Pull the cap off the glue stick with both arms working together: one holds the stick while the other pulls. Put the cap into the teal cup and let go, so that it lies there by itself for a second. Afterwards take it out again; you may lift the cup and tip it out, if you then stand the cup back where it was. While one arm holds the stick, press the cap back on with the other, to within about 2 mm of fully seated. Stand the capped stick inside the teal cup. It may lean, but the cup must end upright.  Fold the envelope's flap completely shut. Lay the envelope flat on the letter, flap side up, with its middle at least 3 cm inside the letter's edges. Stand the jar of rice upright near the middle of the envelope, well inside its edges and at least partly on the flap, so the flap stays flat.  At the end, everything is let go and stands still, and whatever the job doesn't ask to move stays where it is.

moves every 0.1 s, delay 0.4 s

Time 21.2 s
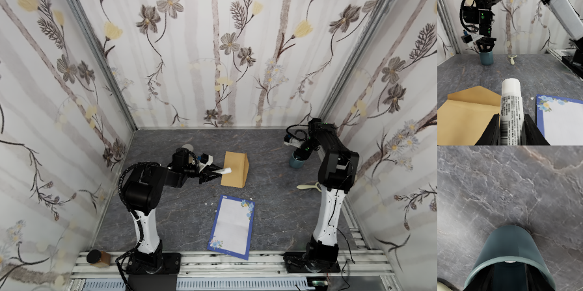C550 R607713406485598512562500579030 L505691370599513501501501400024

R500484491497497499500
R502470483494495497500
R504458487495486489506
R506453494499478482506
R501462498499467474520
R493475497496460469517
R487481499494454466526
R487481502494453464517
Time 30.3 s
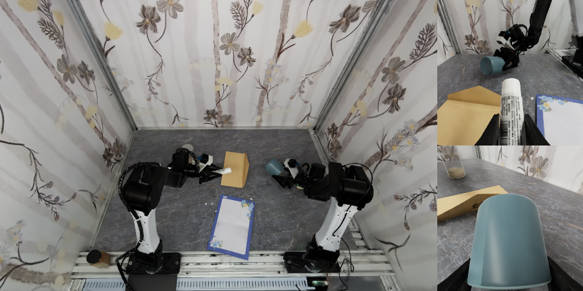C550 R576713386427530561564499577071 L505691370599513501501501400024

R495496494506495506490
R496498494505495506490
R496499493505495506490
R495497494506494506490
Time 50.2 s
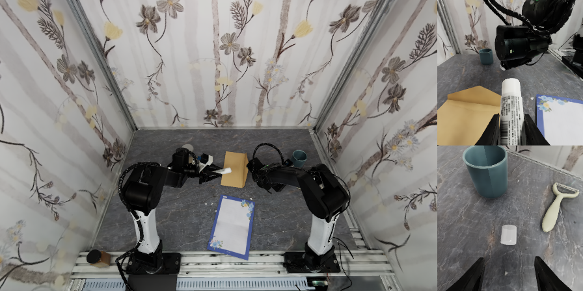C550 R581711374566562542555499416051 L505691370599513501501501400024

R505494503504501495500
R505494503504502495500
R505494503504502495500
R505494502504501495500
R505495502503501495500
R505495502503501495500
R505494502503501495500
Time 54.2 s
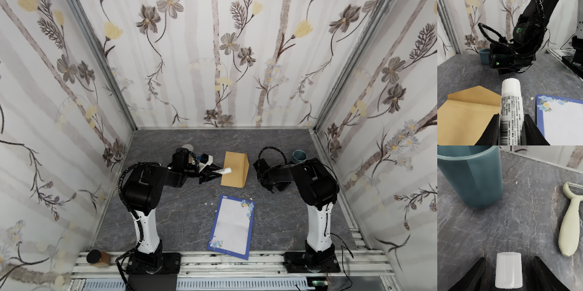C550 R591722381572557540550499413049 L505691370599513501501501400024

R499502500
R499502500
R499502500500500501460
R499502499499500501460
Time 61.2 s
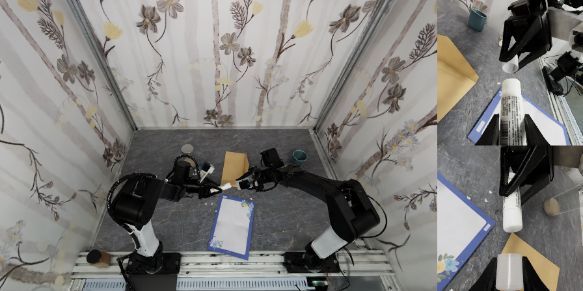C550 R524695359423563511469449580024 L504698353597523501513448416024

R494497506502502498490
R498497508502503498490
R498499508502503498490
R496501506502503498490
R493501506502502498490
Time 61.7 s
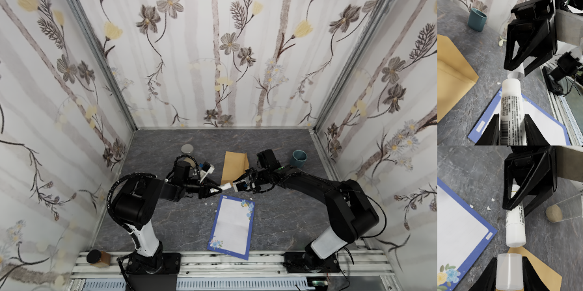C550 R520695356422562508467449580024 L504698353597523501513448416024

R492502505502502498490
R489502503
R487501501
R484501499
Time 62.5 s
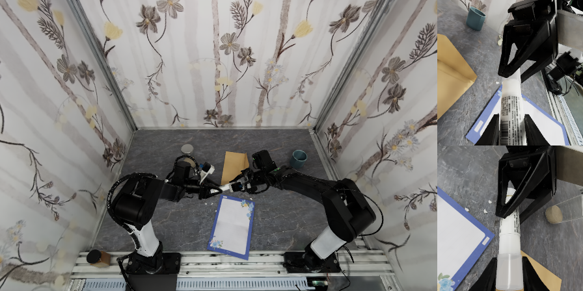C550 R516696356423563509468449580024 L504698352597523500512448416024

R468488476499487508490 L513479510513502496490
R464486470499484510490 L515475511516502495490
R460483464498482512490 L518470513518503494490
R461482462498481513490 L519468513519503493490
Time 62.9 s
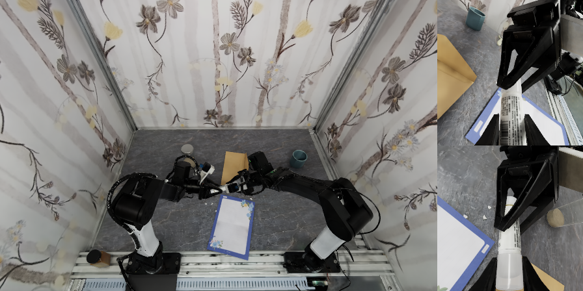C550 R513696355423563509469450581024 L504698352597523500512448416024

R459480459497479514490 L520465514521504492490
R459480459497479514490 L520465514521504493490
R459480459498479514490 L520465514521504493490
R467484469499484511490 L516473512517503494490
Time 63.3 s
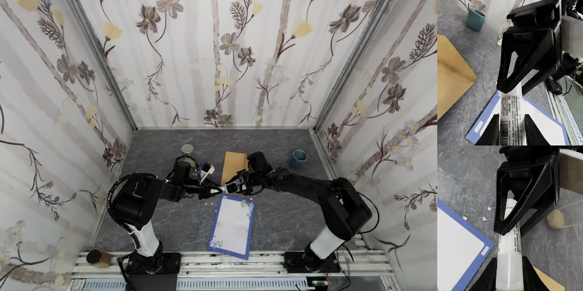C550 R512696355423563509469450581024 L504698352597523500512448415024

R473488477499487508490 L512479510513502496490
R478490483500490506490 L510484509510501497490
R478490483500490506490 L510484509510501497490
R482492487500492505490 L507487508508501497490
R485494490501494504490 L506490507507500498490
R488495493501495503490 L504492506505500499490
R490496495501496502490 L503494505504500499490
R492497497502497501490 L502495504503500499490
R494498499502498500490 L501497504502500500490
R496498501502499500490 L500498503
R498499503502500499490 L499500503500499500490
R498500504502501499490 L499500503
R498499504 L499500502
R498499504 L499500502
R498499504 L499500502
R498499504 L499500503
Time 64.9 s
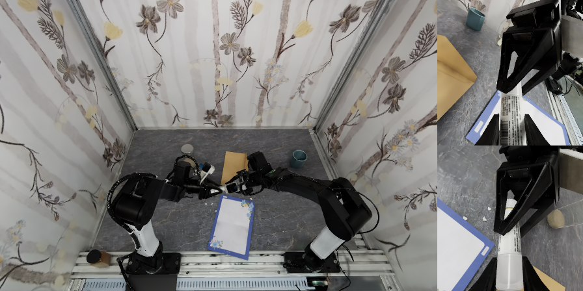C550 R512697355423563509469450581024 L504698352597523500512448415024

R498499504 L499500503
R498499504 L499500502
R498499503
R499499503
R499499502
R500500502
R499499502
R499499502
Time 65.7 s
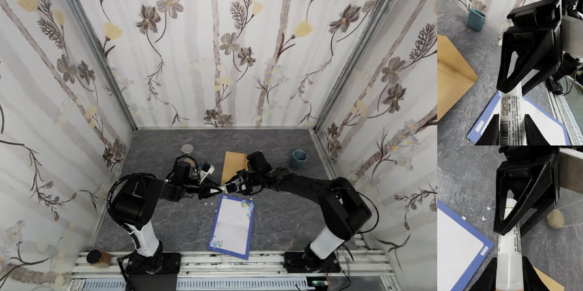C550 R512697355423564510469450581024 L504698352597523500513448415024

R500500502
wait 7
L501500501500500500524
L501501501500500500524
L500500500500500500521
R501498501 L500502499
R501498501 L500502499
R501498500 L500503499
R501498500 L500503498
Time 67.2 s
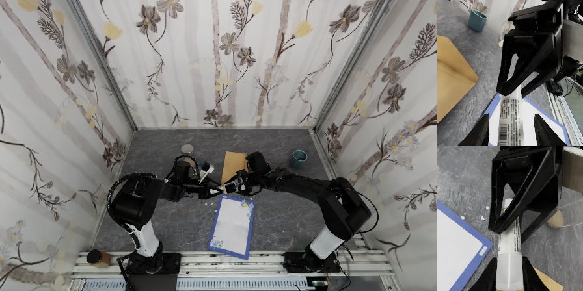C550 R511697356424564511468449580023 L504698353597523501513448415046

R522503501498500496490 L486504490497503502500
R542509501496501491490 L471506481495506503500
R564505509497507483490 L463502491499503504500
R577497516499513478490 L462495505504501503500
R580484522502517473490 L457490518511494506509
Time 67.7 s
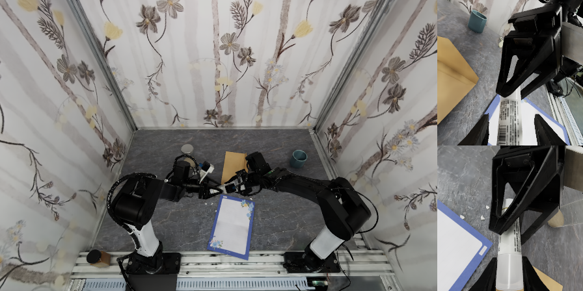C550 R511697356424565511468449580024 L504698353597523501513448416047

R581477525504518470490 L450488524515488508509
R584479525503519467490 L440487531518481512514
R587483522500520464490 L436488540520477515509
R589484519498520463490 L433490544520475518514
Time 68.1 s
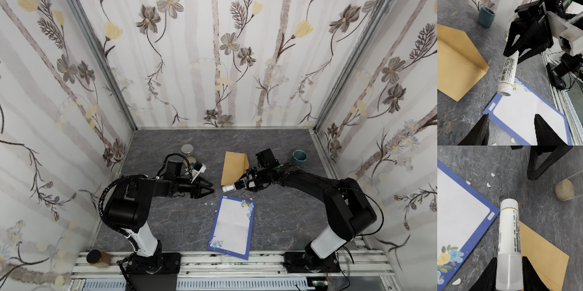C550 R528699362437576517469455584024 L493698355596528505519450415049

R589484519496519462490 L432490547519474519509
R590488518493519461490 L433487548519473519513
R591491516491518460490 L434483548519473519509
R591489514489517459490 L452487542516479515510
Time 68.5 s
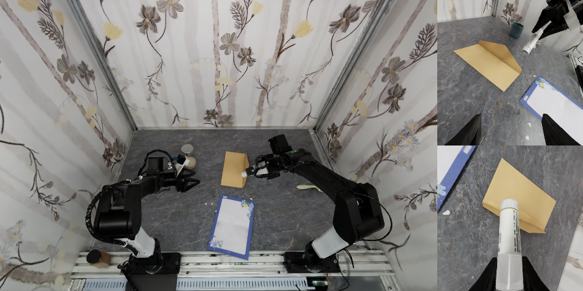C550 R550690374466587535474456586024 L474694367588534532543469415066

R590485512488516459490 L469491537512484512505
R589482513487516460490 L491500530507492507500
R588481513486516461490 L504509525502497504500
R576486523490514467490 L508510517
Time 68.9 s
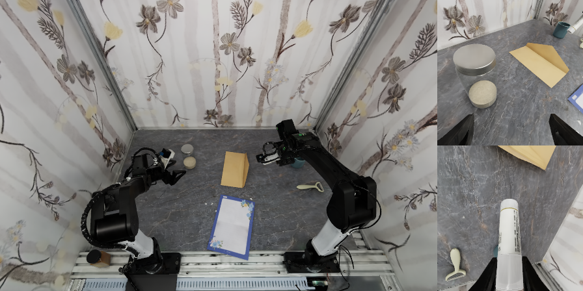C550 R573683387504592539479463590024 L454692380569541560569491428081

R564492532494512473490 L506504511
R546507514492508481490 L500497507
R534519493488505487490 L499496506
R523517479487502491490 L500497505
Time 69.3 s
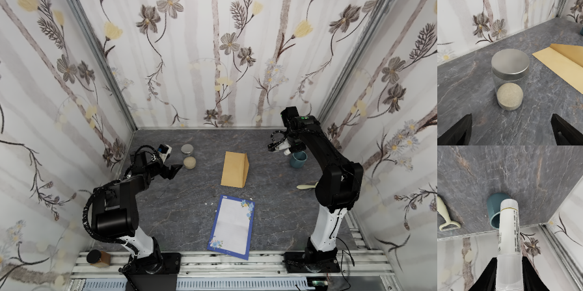C550 R596677399541586532484472595024 L449693388560541569576499435085

R517509481490501493490 L500497504
R514503485493501495490 L500498504
R513499487494501495490 L500497504
R513499487494501496490 L501497504
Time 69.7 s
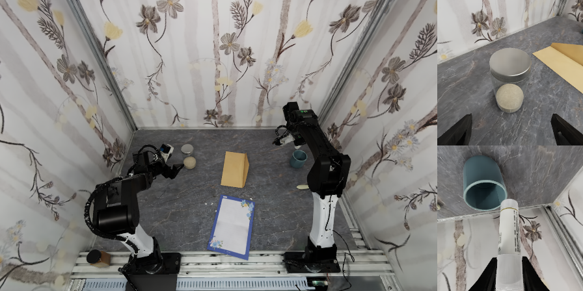C550 R606679408556579526488476596024 L450694389559542569576500435085

R513499487494501496490 L500498504
R513500487494501496490 L500498504
R513499487494501496490 L501497504
R513499487494501496490 L500498504
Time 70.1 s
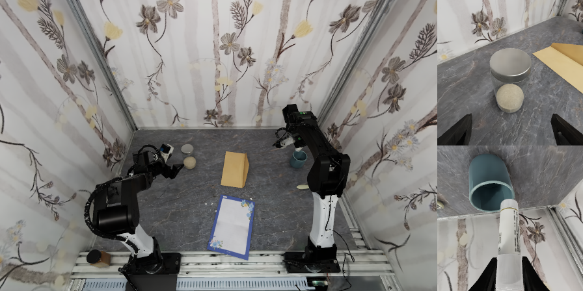C550 R607681407557579524488479597024 L450694389559542569576500435085

R513500487494501496490 L501498504
R513500487494501496490 L501498504
R513500487494501496490 L501498504
R513499487494501496490 L501498504
R513499487494501496490 L501498504
R511500487494501496490 L501499503
R509500487494500497490
R508500487494500497490 L501502500
R508500488494500497490 L501502500
R508499488495500497490 L501502500
R508499488495501497490 L501502500
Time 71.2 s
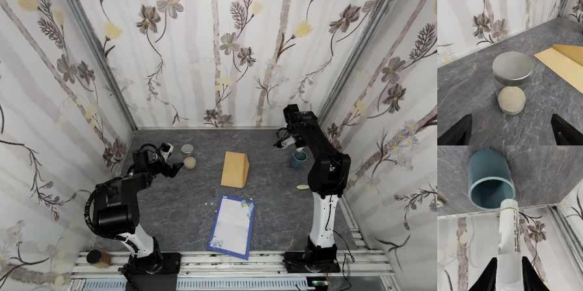C550 R608681407558578524488479597024 L450693390559541570576501435085

R508499488495501497490 L501502500
R508498489495501497490 L501502500
R508498489495501497490
R508498489496501497490
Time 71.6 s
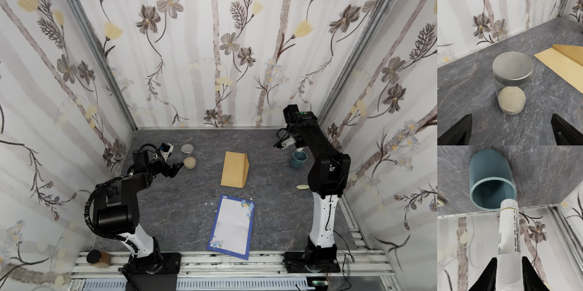C550 R608681406558578523488480597024 L450693390559541570576501435085

R508498490496501497490
R508498490496501497490
R509508493498501497490
R511518497500501497490
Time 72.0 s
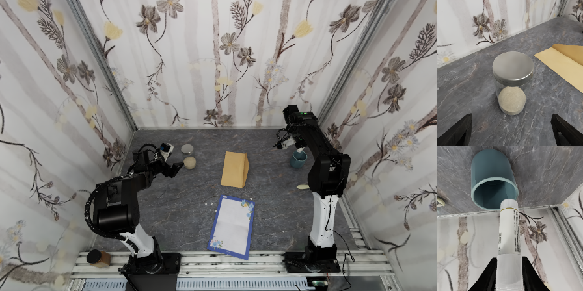C550 R608681406558578523488481597024 L450693390559541570576501435085

R511530496500501497490
R510530496501501497490
R509527495500501497490
R508524494500500497490
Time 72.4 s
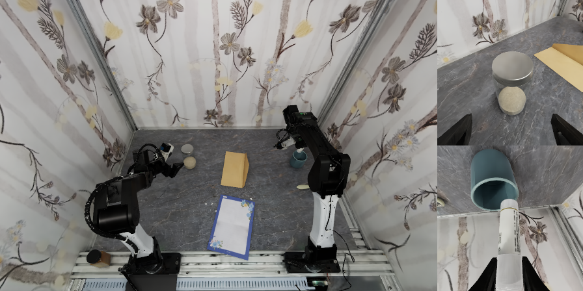C550 R609684406558578522488481597024 L450693390559541569576501435085

R508518493499500497490
R508516490497500497490
R507506492497500497490
R507501493497501497490
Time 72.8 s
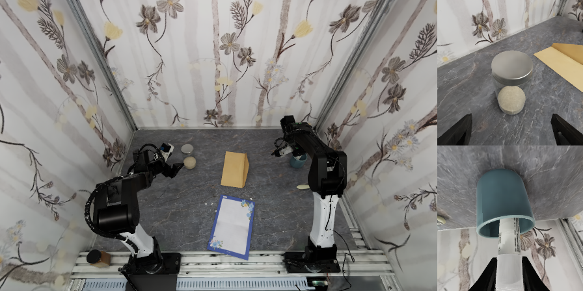C550 R610697405559578520488484598024 L450693390559542569576501435085

R507499492497501497526
R507499492497501497526
R507499492497500498522
R507500491496500498500
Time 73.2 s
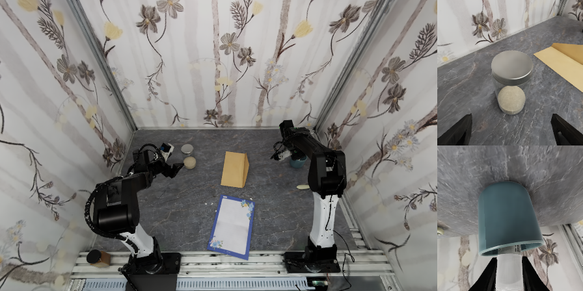C550 R610702404559578521488484598024 L450693390559542569576501435085

R507500490496500498500
R507500490496501498500
R507500489495501498500
R507500489495501498500
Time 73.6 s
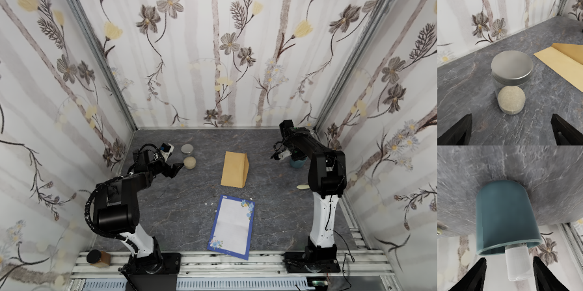C550 R610702405559578521488483598048 L450693390559542569576501435085

R499490485497506503500
R491480481499511508500
R478475482507520517500
R468475484515527526500
R456483482517534532500
R446486481517537536500
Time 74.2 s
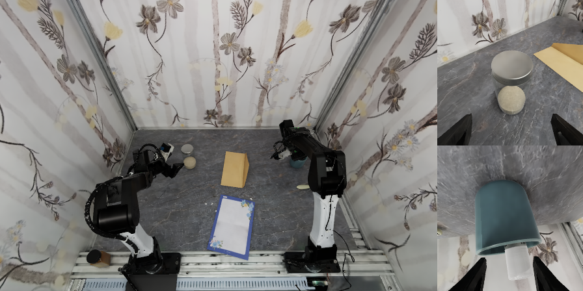C550 R610701404559578520490482598048 L450693390559542569576501435085

R440487482515540538500
R438489482513542539500
R438489482509545539500
R438488483506546539500
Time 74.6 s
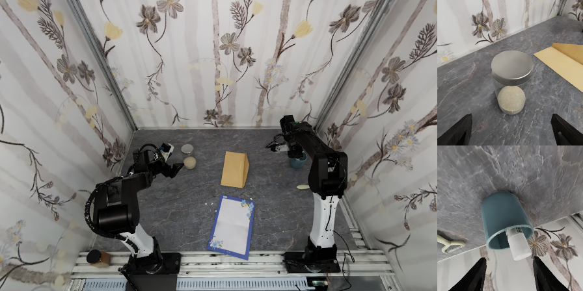C550 R602697402547586519519469593048 L450693390559542569576501435085

R437487483501547539500
R437486483498547539500
R437486482493548538500
R438487482489548538500
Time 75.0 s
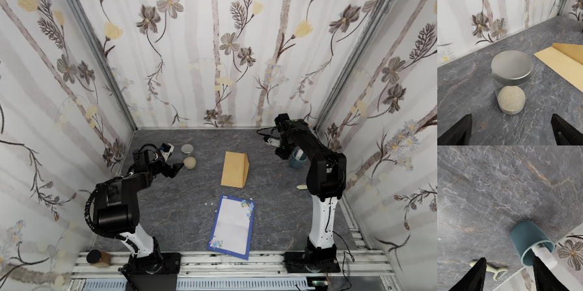C550 R585697400523596518562471573048 L450693390559542569576501435085

R439487485486545536500
R440490488484542534500
R448498493485533528500
R455509496486525523500
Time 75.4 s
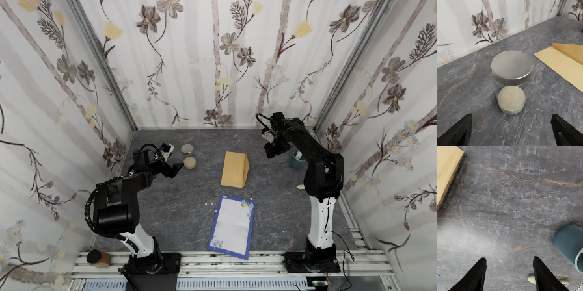C550 R568696397498599515593497537048 L450693390559542569576501435085

R466520493487515515500
R473526489489508509500
R482521488491504506500
R488516489493502504500
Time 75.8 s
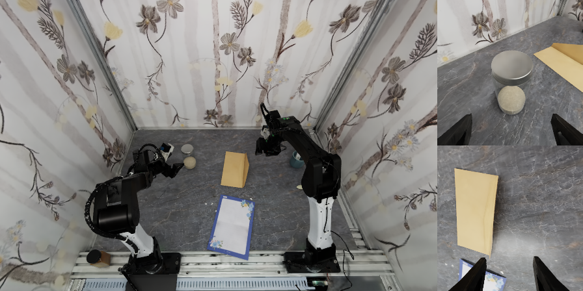C550 R553693396475596512597525499048 L450693390559542569576501435085

R493509492495501504500
R495507493495500503500
R495506491495500503500
R496506491495500503500
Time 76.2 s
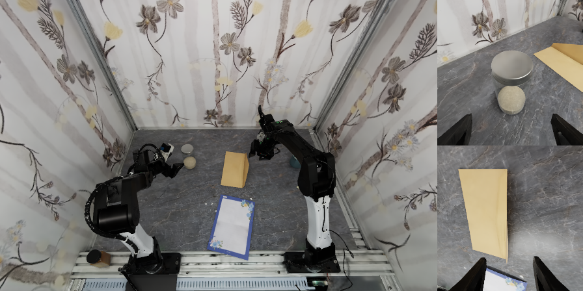C550 R546698395469595508594532488048 L450693390559542569576501435085

R496506491495499503500
R496506491495499503500
R496506491495499503500
R496506491495499503500
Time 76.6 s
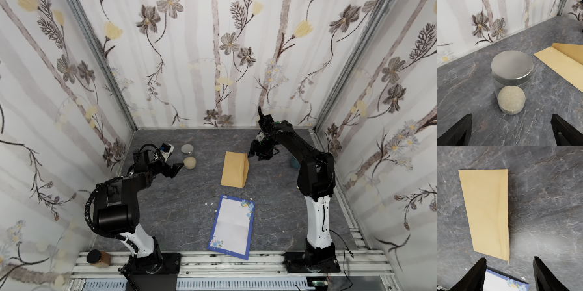C550 R546698395469595509594532487048 L450693390559542569576501435085

R496506491495499502500
R496506491495499502500
R497506492495500502500
R497506492495500502500
R497506492495499502500
R498506492496499501500
R498506492496499501500
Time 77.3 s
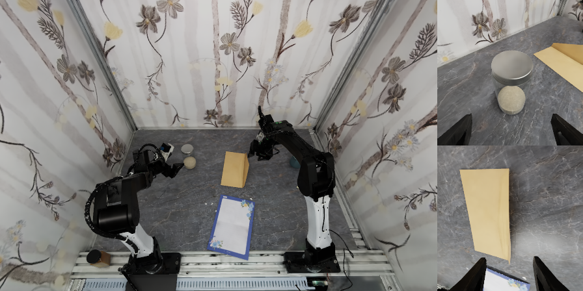C550 R545698395468594508593533487048 L450693390559542569576501435085

R498505492496500501500
R498505492496500501500
R498505492496500501500
R498505493496499501500
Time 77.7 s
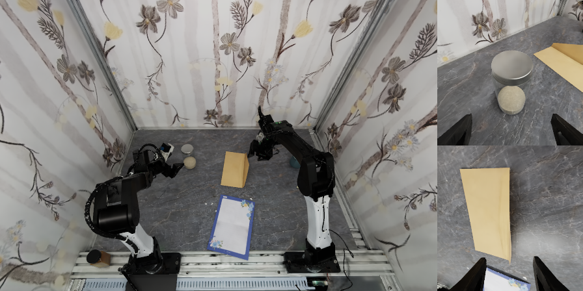C550 R545699395467594508593534487048 L450693390559542569576501435085

R498505493496499501500
R498504493496499501500
R499504493496500501500
R499504493496500501500
R493514500499499503500
R489524507502499505500
R486535504501499505492
R485541501499498504492
R485535500499498503487
R485527501500499502492
R488519500500499502490
R490516498499499502494
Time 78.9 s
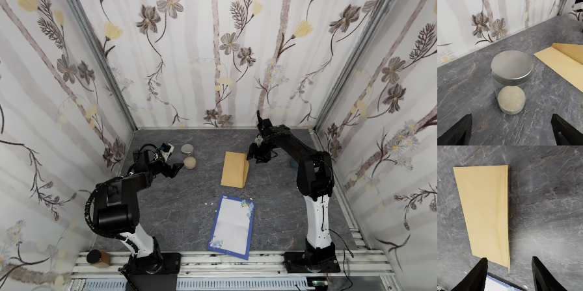C550 R544706395465593507593535487043 L450693390559542569576501435085

R494512498
R496509497
R497506497498500501473
R497504496498500501473
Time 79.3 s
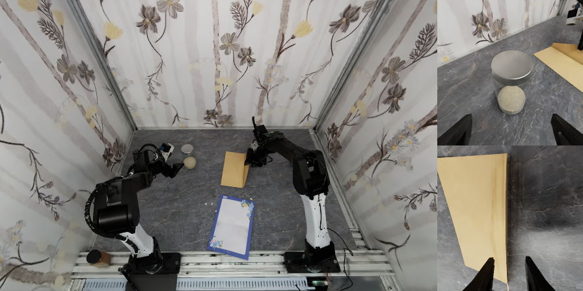C550 R540714395464593506592536488029 L450693390559542569576501435085

R497504496498500501490
R499504496
R499504496
R499505496
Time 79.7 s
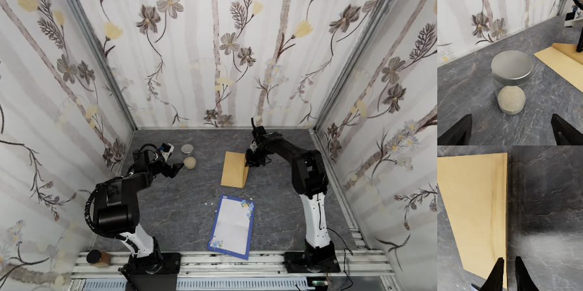C550 R539716395464593506592537488006 L450693390559542569576501435085

R499504496
R499505496
R493489496500497512499
R487473495501495524499
R490457495502495532499
R495440495504496536499
R503431503509499535499
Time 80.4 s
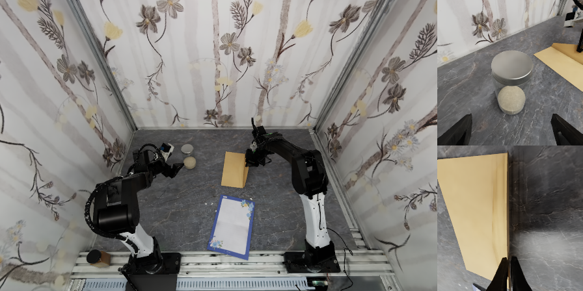C550 R539716395463593506592538487002 L450693390559542569576501435085

R507427509513501533499
R504438492512501525499
R500450473509502519499
R494463450505502512499
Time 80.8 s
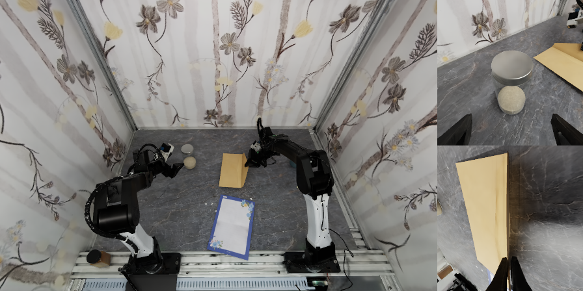C550 R538710393441581503580558486002 L450693390559542569576501435085

R489468441504502509499
R486472438503502507499
R486476437503503505499
R489480439502505504499
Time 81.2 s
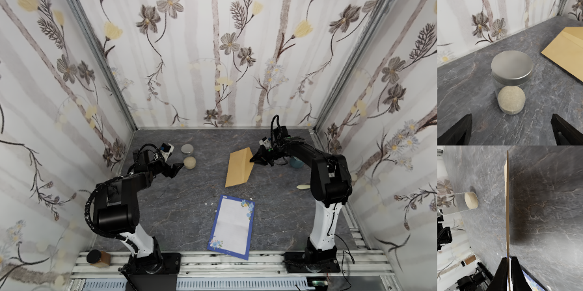C550 R542698388427567512566574486002 L450693390559542569576501435085

R492484439501506502499
R494487442501508500499
R495490442500509499499
R495490444501509500499
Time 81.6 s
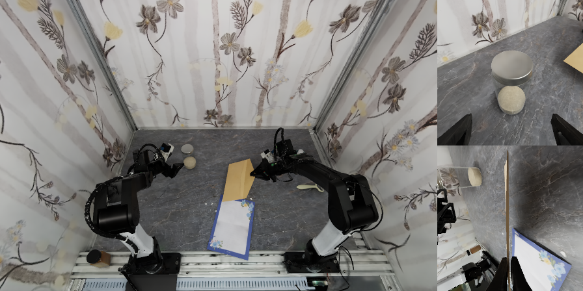C550 R539693365425565512563576484002 L450693390559542569576501435085

R495490447503510500499
R490488450506505504499
R485486451509500507499
R490501468506499505499
